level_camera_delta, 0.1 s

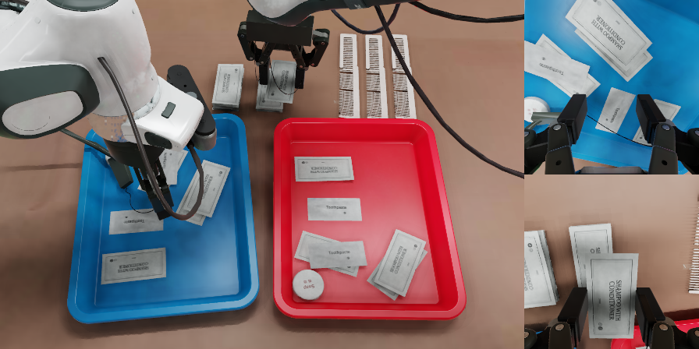R 27 640 571, 0 100 -2, 99 0 -15, 46. L -164 649 356, 0 100 -2, 42 -2 -91, 56. Camera 702, -1 86 51, 100 1 0

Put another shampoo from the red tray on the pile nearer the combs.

R480513521501491500491 L469500445502530500499
